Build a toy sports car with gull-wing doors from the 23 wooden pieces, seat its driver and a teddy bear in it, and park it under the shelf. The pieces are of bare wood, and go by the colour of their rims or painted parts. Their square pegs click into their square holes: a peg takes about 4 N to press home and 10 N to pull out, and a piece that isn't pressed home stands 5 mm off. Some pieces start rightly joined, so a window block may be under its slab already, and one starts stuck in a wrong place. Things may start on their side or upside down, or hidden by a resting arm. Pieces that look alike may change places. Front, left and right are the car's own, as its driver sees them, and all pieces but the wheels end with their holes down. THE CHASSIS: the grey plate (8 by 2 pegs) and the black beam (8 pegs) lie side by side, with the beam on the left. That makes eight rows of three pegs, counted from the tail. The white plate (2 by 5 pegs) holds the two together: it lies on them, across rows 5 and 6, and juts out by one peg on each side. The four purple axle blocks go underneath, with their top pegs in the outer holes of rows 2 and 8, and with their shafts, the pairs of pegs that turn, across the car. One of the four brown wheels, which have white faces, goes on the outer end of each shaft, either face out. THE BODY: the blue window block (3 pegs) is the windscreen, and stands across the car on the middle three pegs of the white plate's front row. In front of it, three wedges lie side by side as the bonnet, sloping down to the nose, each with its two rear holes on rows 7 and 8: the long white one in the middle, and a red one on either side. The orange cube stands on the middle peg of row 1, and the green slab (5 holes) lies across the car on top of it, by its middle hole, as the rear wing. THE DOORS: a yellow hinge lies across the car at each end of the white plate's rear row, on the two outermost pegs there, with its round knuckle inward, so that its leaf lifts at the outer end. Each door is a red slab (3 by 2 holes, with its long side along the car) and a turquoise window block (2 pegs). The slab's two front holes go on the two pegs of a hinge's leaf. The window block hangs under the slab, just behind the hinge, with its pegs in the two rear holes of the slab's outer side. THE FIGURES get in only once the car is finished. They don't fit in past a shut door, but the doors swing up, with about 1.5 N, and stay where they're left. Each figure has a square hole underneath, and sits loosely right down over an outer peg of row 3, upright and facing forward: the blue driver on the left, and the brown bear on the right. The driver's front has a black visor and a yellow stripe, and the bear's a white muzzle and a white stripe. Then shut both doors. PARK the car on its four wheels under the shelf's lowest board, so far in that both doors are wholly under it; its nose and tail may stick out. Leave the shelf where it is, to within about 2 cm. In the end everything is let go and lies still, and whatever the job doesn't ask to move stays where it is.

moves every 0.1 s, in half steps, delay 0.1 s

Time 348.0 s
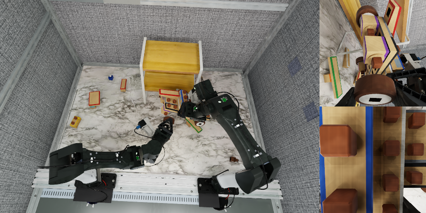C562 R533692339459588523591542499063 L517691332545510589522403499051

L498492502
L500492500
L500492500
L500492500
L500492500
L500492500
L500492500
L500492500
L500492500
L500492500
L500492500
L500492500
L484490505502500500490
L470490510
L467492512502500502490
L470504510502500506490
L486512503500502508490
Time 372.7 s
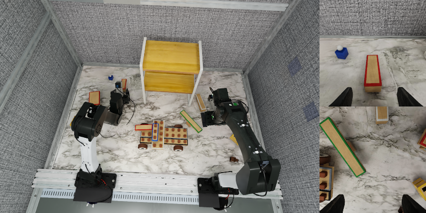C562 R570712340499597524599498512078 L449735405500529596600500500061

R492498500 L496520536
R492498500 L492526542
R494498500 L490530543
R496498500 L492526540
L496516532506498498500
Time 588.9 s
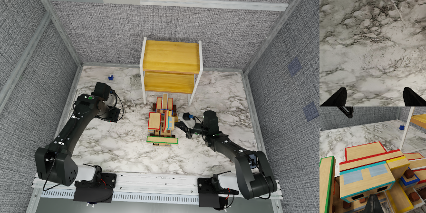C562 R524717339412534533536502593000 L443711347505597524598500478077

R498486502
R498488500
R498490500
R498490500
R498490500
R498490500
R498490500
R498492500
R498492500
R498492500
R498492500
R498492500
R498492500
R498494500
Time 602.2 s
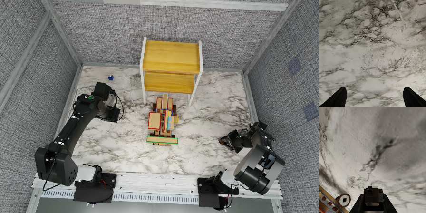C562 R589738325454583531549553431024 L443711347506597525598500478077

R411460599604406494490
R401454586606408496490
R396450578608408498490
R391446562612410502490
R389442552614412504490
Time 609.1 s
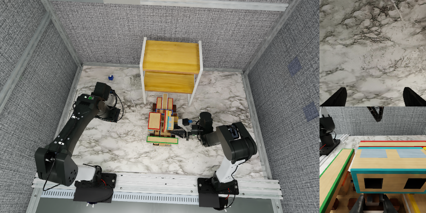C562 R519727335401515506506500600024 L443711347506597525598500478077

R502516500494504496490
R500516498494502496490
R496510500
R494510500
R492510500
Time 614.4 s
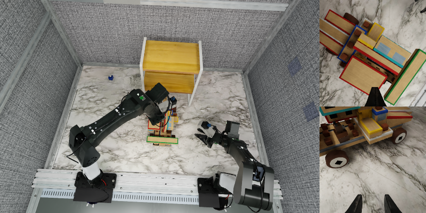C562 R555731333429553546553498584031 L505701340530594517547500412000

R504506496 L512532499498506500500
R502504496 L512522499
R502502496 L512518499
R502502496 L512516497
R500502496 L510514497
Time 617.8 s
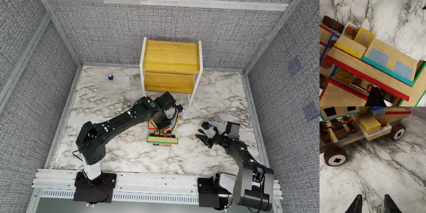C562 R556732333430554547555500583031 L514714339531594513542499409000

L548496499
L544506500500494502500
L538512498500494504500
L528514500500494504500
L522516501500494504500
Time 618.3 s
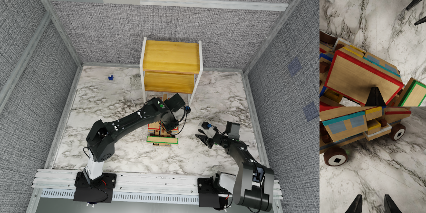C562 R556732333430554547555500583031 L523716338530595513542499409000

L516512501502494504500
L512512503502494504500
L504524500498496508500
L496536496495496512500
L494534496495496512500
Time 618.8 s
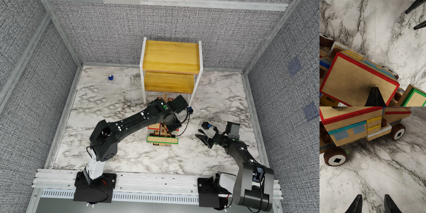C562 R556732333430554547555500583031 L525717338529595513542500409000

L494534494495496512500
L494534494495496510500
L494534492495496510500
L502518498498496506500
L510502503502496500500
L510504503
L508504502
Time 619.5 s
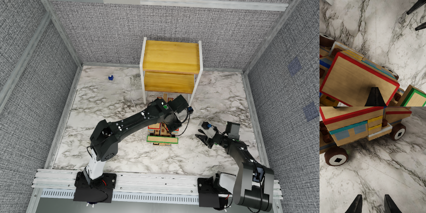C562 R556732333430554547555500583031 L525717338529595514543500410000

L508504502
L508504502
L506504504
L506504504
L506504504
L506504502
L506504502
L504504502
L504504502
L504490502
L502474500500500500500
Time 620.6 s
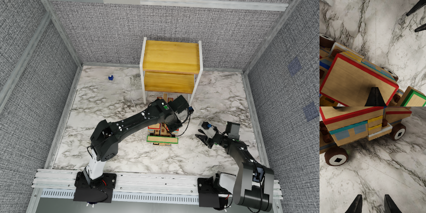C562 R556732333430554547555500583031 L526717338529595514544500410000

L496440502
L488406503498502498500
L439420525487510483500
L384456544476520471500
L333494551474526457500
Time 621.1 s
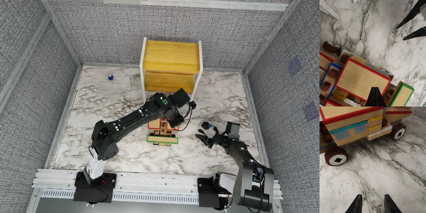C562 R556732333430554547555500583031 L525708340535593511541495409000

L330482545484532437500
L365468515507538415500
L392460500527540404500
L419478490545536403500
L434494496557528405500
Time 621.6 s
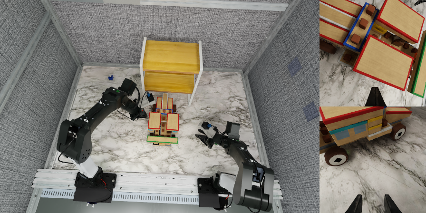C562 R556732333430554547555500583031 L486715348563577496530471409000

L462520500561522416500
L484536505564518428500
L514544507561518445500
L532554506552516455500
L536548500542512466500
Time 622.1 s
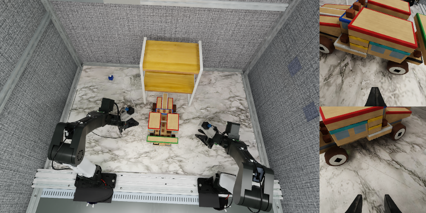C562 R556732333430554547555500583031 L477731344588546505515482403000

L534536490539508472500
L542504494533508476500
L548484501527506480500
L543472510521504485500
L533472508513500489500
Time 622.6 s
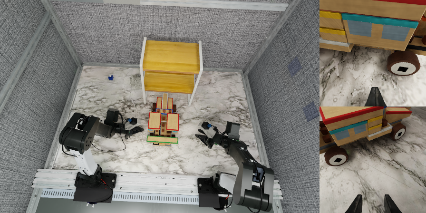C562 R556732333430554547555500583031 L484742340593535506509495401000

L517480509508498494500
L508488508
L502494504
hold
hold
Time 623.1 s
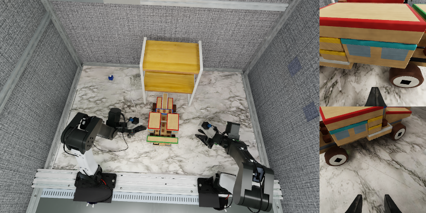C562 R556732333430554547555500583031 L487739342595531508508499400000

hold
hold
hold
hold
hold
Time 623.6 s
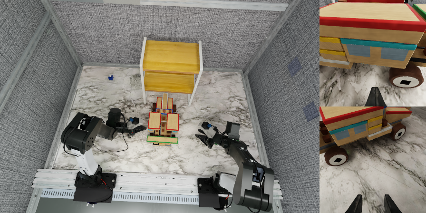C562 R556732333430554547555500583031 L487739341595531508509499400000

hold
L508498504
L514498505
L526498505
L532498504
L536494506
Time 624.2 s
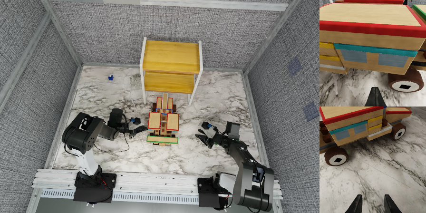C562 R556732333430554547555500583031 L490739341595532507508499400000

L535490510
L527486515
L519482517
L509466520508498498500
L501450522512500493500
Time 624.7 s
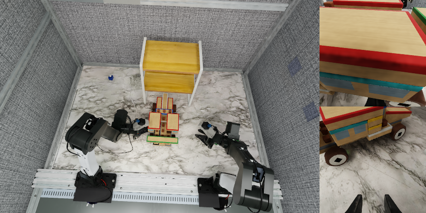C562 R556732333430554547555500583031 L495739339594532507508497400000

L495438518512500493500
L491432515510502493500
L489430511506502496500
L493426510508504496500
L498420508508506494500
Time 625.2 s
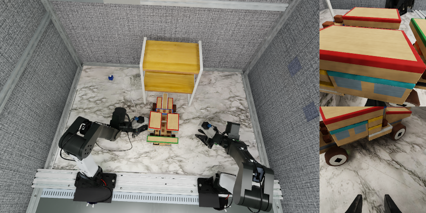C562 R556732333430554547555500583031 L494733340594533508509498400000

L504420506508506494500
L508424504508506494500
L510428501506506496500
L514434501504504496500
L518436501504504496500
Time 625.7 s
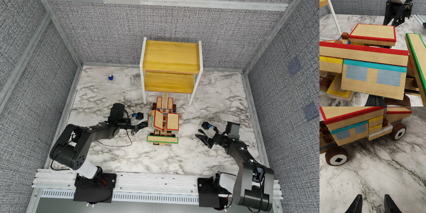C562 R556732333430554547555500583031 L494724341594533508509498400000

L522440501506504496500
L524442501506504496500
L524450501506504496500
L522456501506502496500
L518460499506504496500
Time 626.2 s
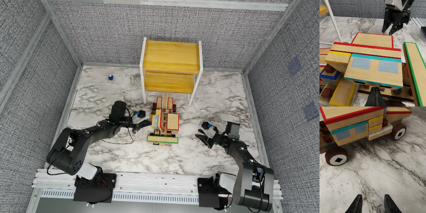C562 R556732333430554547555500583031 L496719341594533508509498400000

L514464499506504496500
L512466499506504496500
L510468499506504496500
L510468499506504496500
L510468499506504496500
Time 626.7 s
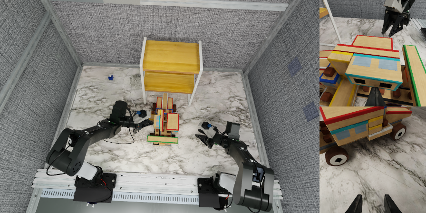C562 R556732333430554547555500583031 L497718340594533508509497400000

L506472502506502496500
L502474506506500498500
L502474506506500498500
L502474504506502498500
L502474504506502498500
L504474506506502496500
L504472506508500496500
L504472506508502496500
L504472506508502496500
L502472508508500496500
L504472508508500496500
L504472508508502496500
L502472508508502496500
L504472508510502495500
L504472508508502496500
L502472508508500496500
L504472508508500496500
L504472508508502496500
L502472508510502495500
L502472508510502495500
L504472508508502496500
L504472508508502496500
L502472508508500496500
L504472508508502496500
L504472508508502496500
L504472508510502495500
L502472508508502496500
L502472508508500496500
L504472508508502496500
L504472508508502496500
L502472508510502495500
L504472508508502496500
L504472508508502496500
L502472508508502496500
L504472508508502496500
L504472508508502496500
L502472508508502496500
L504472508508502496500
L504472508508502496500
L504472508508502496500
L504472508508502496500
L502472508508502496500
L502474506508500496500
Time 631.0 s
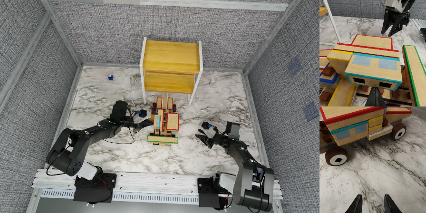C562 R556732333430554547555500583031 L497718340594533507509496400000

L502476504508502496500
L502478504508502498500
L502482504506500498500
L502484502506500498500
L502484502506502498500
